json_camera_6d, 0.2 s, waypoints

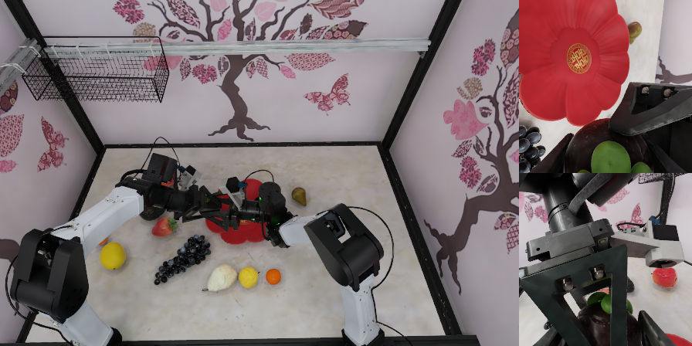R -138 93 852, -99 -10 12, 15 -70 70, 63. L -138 103 866, 73 28 62, 67 -45 -59, 60. Camera 889, 0 -64 -77
{"right": {"position": [-0.138, 0.093, 0.852], "rotation": [-0.017, -0.711, -0.703, 0.153, -0.697, 0.700], "gripper": 0.063}, "left": {"position": [-0.138, 0.103, 0.866], "rotation": [-0.112, -0.846, 0.521, 0.671, -0.451, -0.588], "gripper": 0.060}}

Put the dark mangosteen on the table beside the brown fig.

{"right": {"position": [-0.138, 0.098, 0.864], "rotation": [-0.035, -0.716, -0.697, 0.163, -0.692, 0.703], "gripper": 0.031}, "left": {"position": [-0.139, 0.104, 0.868], "rotation": [-0.113, -0.844, 0.524, 0.674, -0.452, -0.584], "gripper": 0.031}}
